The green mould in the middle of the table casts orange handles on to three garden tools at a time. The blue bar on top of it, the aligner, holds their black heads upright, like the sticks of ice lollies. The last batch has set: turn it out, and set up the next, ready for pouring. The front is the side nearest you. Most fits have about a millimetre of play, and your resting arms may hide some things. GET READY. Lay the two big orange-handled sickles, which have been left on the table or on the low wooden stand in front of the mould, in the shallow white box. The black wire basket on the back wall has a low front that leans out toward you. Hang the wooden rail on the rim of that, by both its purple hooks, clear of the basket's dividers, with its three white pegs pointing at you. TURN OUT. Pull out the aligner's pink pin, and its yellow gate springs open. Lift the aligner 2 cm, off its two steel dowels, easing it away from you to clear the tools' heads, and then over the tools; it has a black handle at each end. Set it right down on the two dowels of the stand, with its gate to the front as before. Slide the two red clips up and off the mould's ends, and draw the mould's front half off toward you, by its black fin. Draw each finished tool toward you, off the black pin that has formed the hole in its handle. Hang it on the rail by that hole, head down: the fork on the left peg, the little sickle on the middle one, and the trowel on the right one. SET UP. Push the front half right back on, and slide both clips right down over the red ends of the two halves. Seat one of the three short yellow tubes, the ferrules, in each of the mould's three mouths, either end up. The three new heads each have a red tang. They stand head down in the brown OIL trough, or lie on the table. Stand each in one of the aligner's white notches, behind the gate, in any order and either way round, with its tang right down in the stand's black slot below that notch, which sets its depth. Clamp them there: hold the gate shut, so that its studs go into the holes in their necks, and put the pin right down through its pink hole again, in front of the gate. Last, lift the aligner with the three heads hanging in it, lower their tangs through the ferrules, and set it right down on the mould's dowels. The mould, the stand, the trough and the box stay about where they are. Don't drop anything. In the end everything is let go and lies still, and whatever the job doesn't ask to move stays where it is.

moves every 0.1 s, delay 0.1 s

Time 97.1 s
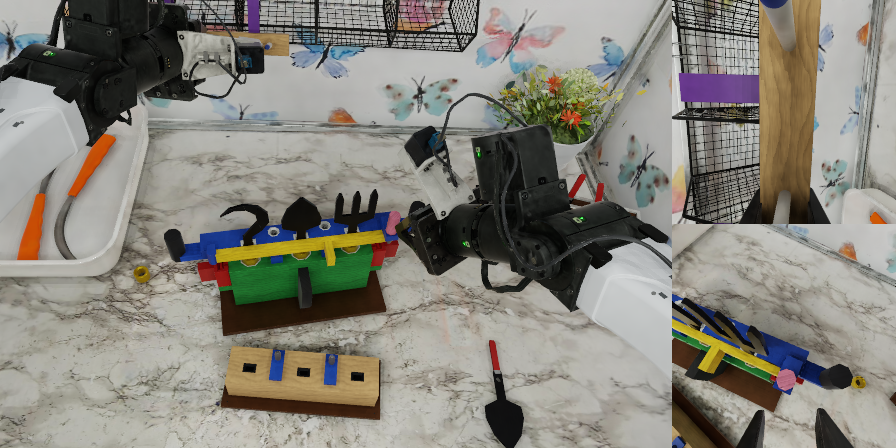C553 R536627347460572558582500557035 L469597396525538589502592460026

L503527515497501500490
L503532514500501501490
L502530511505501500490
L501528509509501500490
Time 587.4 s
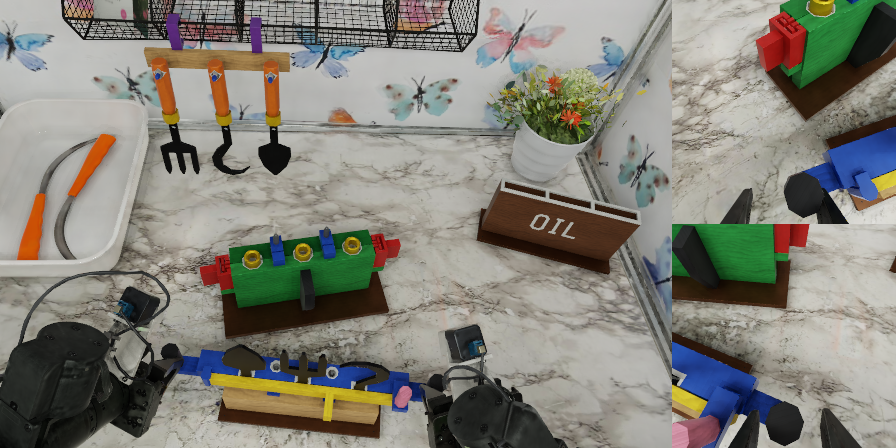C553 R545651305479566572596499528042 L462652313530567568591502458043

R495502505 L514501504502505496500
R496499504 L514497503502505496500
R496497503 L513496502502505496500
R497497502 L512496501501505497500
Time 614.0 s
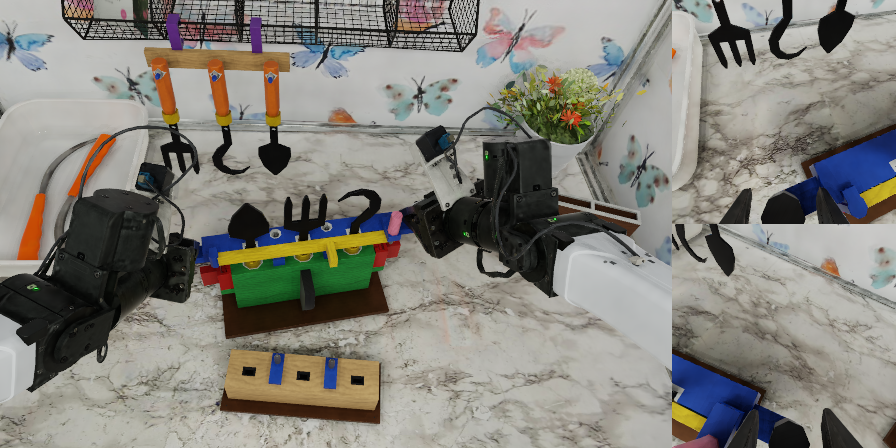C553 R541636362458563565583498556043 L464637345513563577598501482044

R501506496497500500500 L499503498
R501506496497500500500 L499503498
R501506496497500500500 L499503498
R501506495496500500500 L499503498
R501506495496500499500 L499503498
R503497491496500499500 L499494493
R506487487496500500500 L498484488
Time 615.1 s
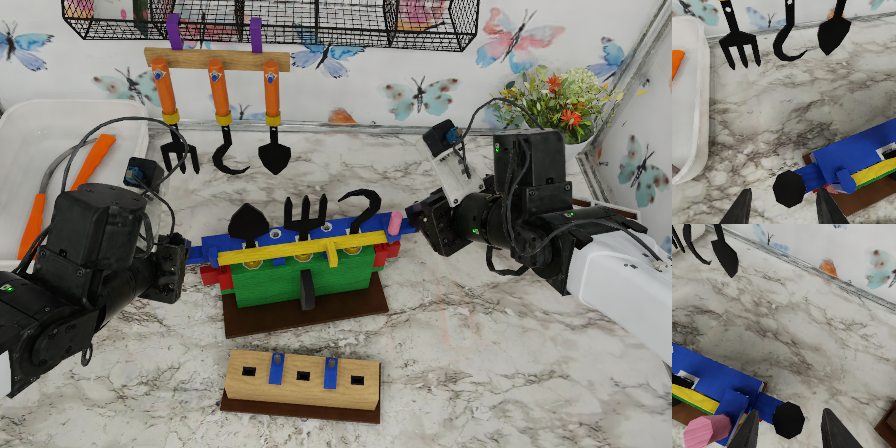C553 R542630359459564565583497556043 L462630342513563577598502482044

R515473471494503500506 L489472477495498500506
R520481462491507499506 L480478474493497500506
R518489465490507499500 L480486478493497500500
R522490464490509499500 L477487477492497500500
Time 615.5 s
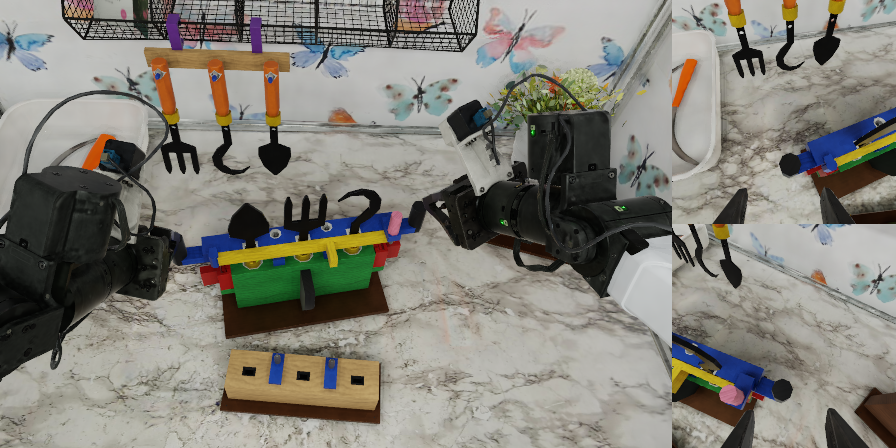C553 R546620354460563566584497554048 L460621337512563576598502482049

R526492463488511499500 L476486476491497500500
R529489459488513499500 L473483473490498499500
R523489465490511499500 L480484476492499499500
R523488465490512499500 L480485474492500499500
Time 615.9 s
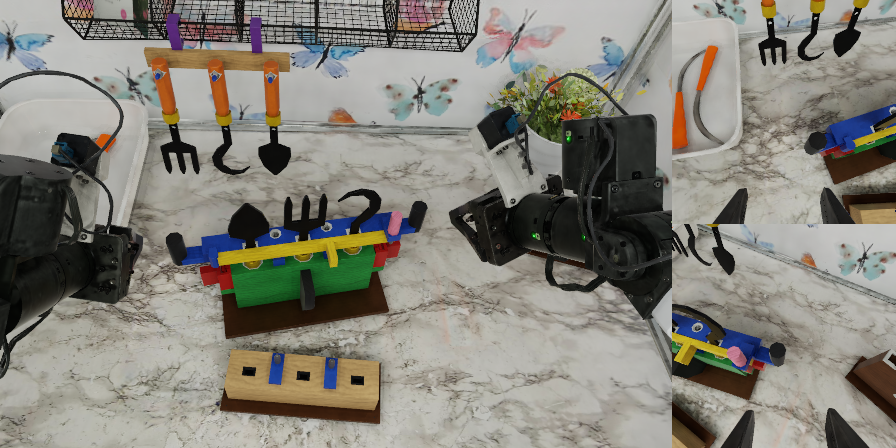C553 R553615345467568566588498547048 L451616332508568573599502488049

R525490463489513499500 L480487472490500500500
R530490458487514499500 L475485470489500500500
R524491464490512499500 L482487474492501500500
R524490462490512499500 L482487472492501499500
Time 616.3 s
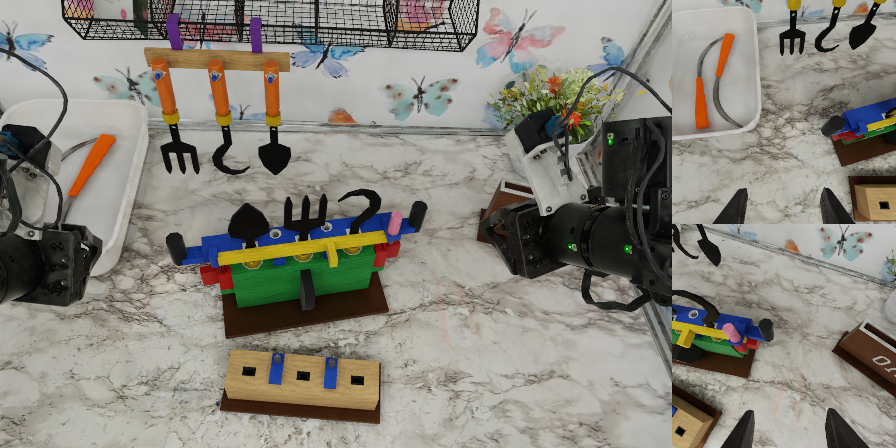C553 R560610337474571565593499537048 L443610326505572570600501492049

R524492460488512499500 L481488470490501500500
R527491457488513499500 L477485470490500499500
R523492462489512499500 L484487474492501499500
R520494464490510499500 L488491474492503499500
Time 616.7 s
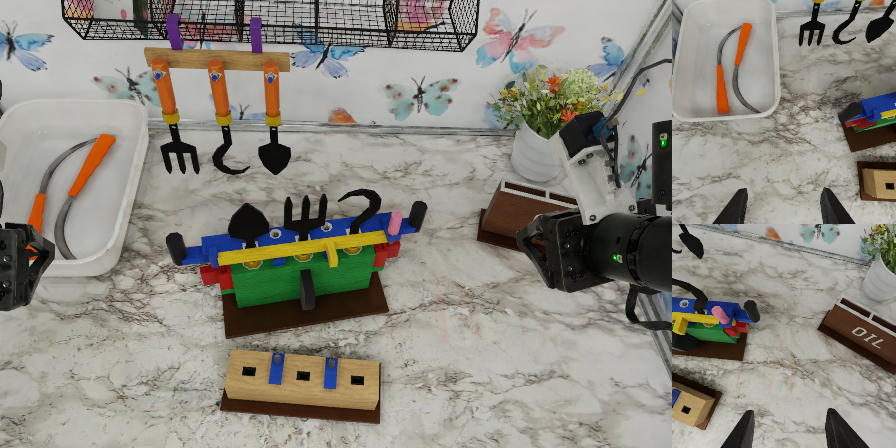C553 R566605329482575564596499528048 L435605321502575566600502496049

R517497467490509499500 L492494475492503499500
R517498470490509499500 L491492478493503499500
R514498472491508500500 L494492481494503499500
R512498474492507500500 L496494483494503498500
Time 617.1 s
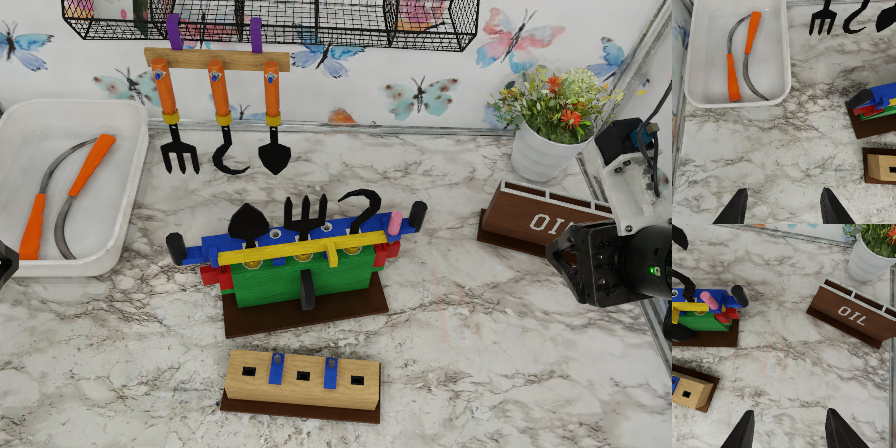C553 R571602323488578561598499521048 L430602316500578562600502497049

R510500477493506500500 L498496485495503498500
R509500478494505500500 L499498487495503498500
R508499480494505500500 L500498488495502498500
R508498481495505500500 L500496489496502498500
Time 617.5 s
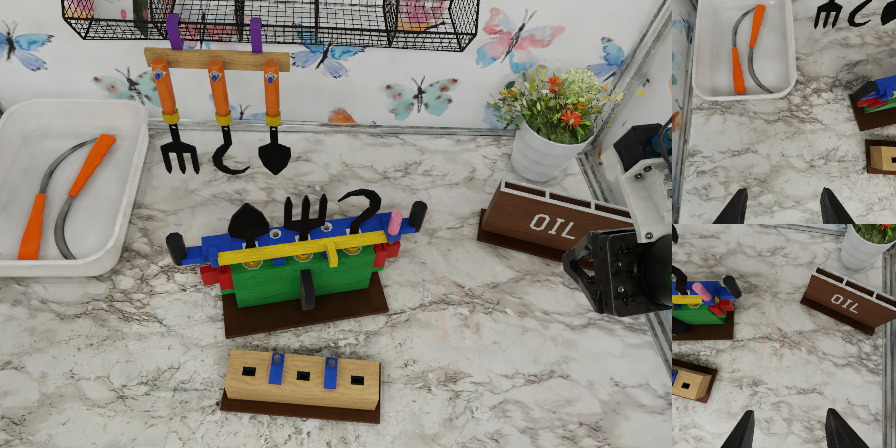C553 R574601319491580559599499517048 L428601313500580560600502497049

R508498481495505500500 L499495489496502498500
R507500483495505500500 L500497490497502498500
R505501485495504501500 L503498492497502497500
R503501487496503501500 L505500493498503497500
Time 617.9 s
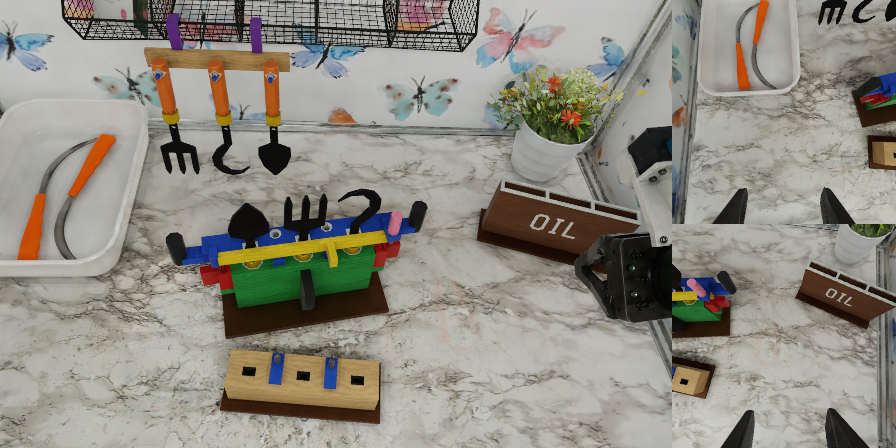C553 R575600317492581558599499515048 L426600311500581558600503497049

R502502488496503501500 L505499494498502497500
R501502489497502501500 L505499495498502497500
R501501489497502501500 L505499495499502498500
R501501489497502501500 L505498495499502498500
R501502490497502501500 L505498495499502498500
R501502490497502501500 L504498495499502498500
R501502490497502501500 L504498495499502498500
R501502490497502501500 L505498495499502498500
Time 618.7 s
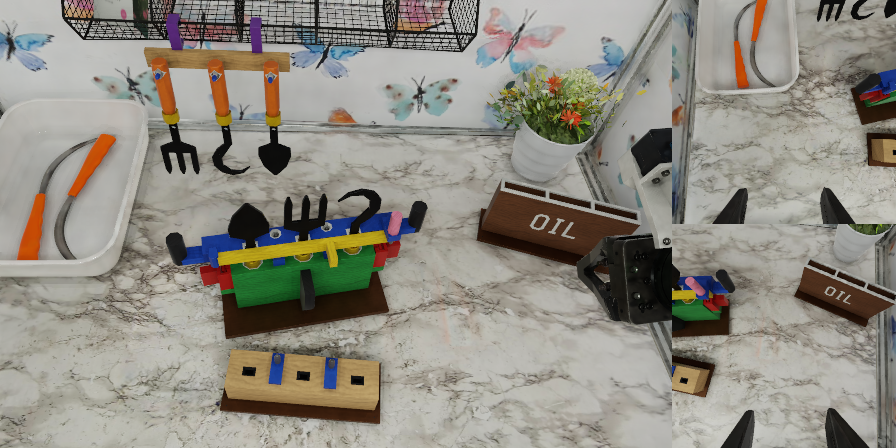C553 R576600316493581558599499514048 L426600311500582558600502496049

R501502490497502501500 L505498495499502497500
R501502491497502501500 L505498495499501497500
R501501493497502500500 L505498495499501497500
R501501496 L504498495499501497500
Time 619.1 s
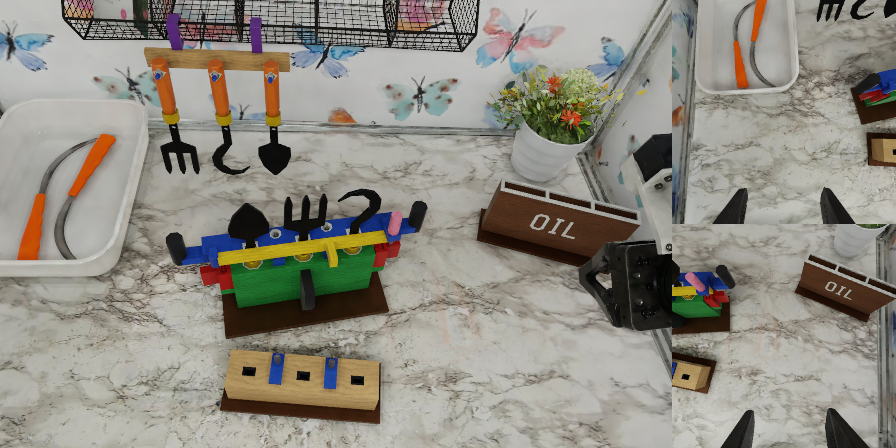C553 R576600315493582557599499513048 L426600311500582558600502496049

L504498495499501497500
L504498495499501497500
L505498495499501497500
L505498495499502497500
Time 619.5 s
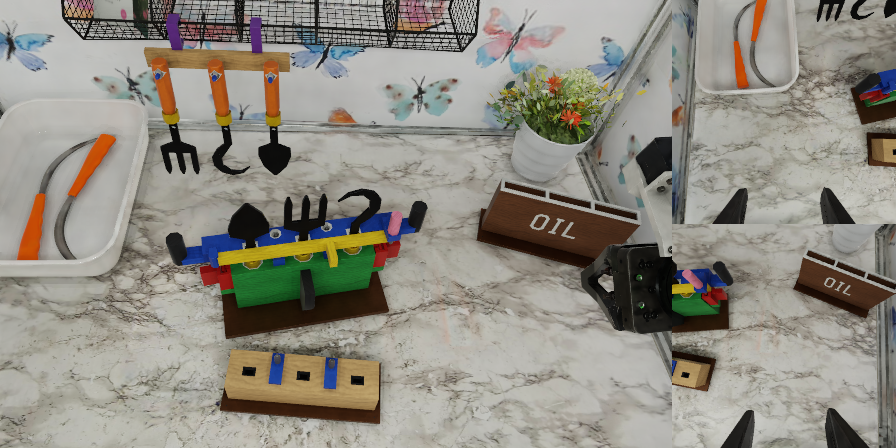C553 R576600314494583556599499512048 L426600311500582558600502496049

L504498496
L503498496
L503498497
L503498497
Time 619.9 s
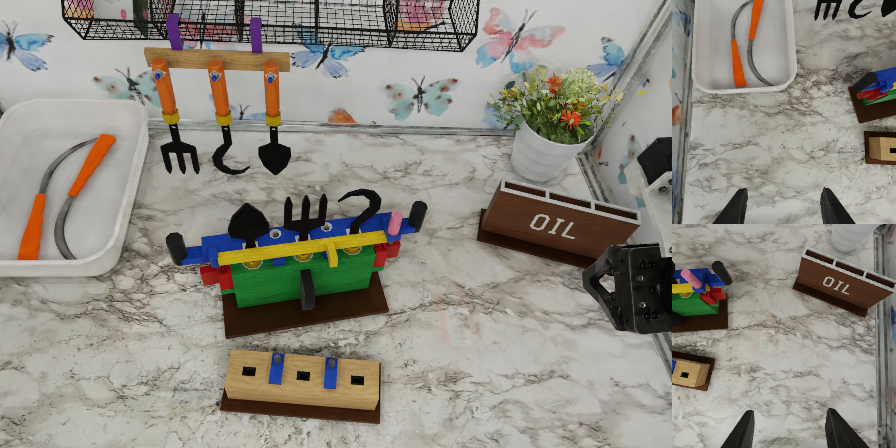C553 R577600314494583556599499511048 L427600311502582557600501496049

L503498497
L503498497
L503498497
L503498497
L503498496
L503498497
L502499497
L501500498
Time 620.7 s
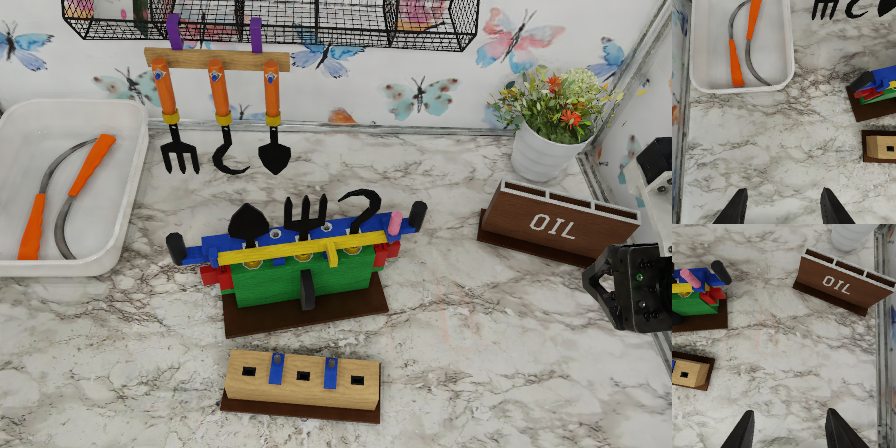C553 R577600314494583556599499511048 L427600310503582557600500495049

L501500498
hold
hold
hold
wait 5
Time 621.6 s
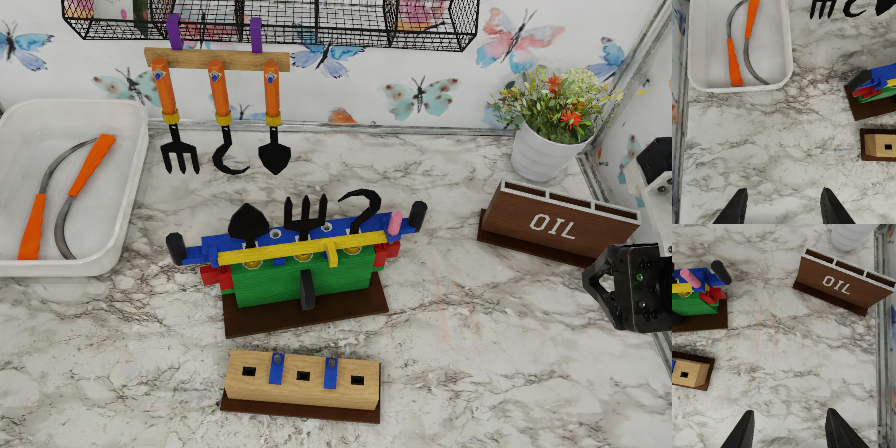C553 R577600314494583556599499511048 L428600310503582557600500495049

hold
hold
hold
hold
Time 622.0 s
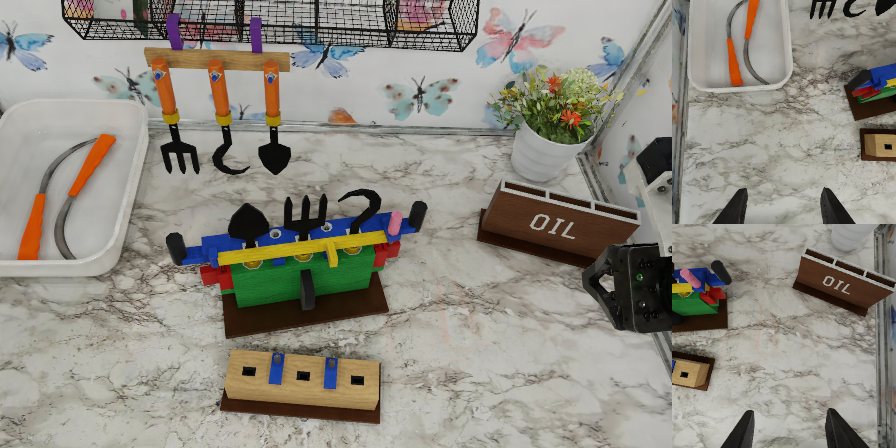C553 R577600314494583556599499511048 L428600310503582557600500495049

hold
hold
hold
hold
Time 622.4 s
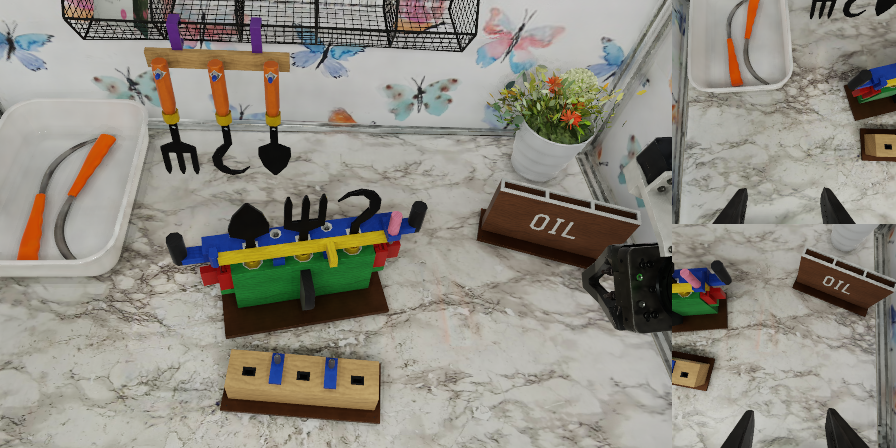C553 R577600314494583556599499511048 L428600310503582557600500495049

hold
hold
hold
hold
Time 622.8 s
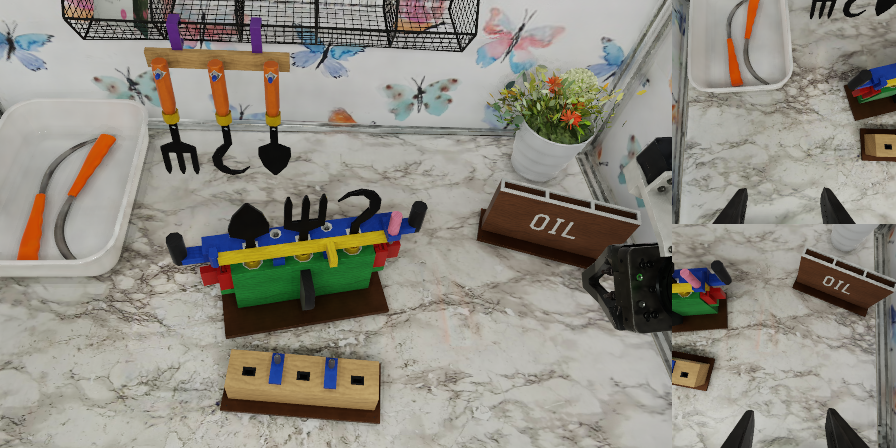C553 R577600314494583556599499511048 L428600310503582557600500495049

done
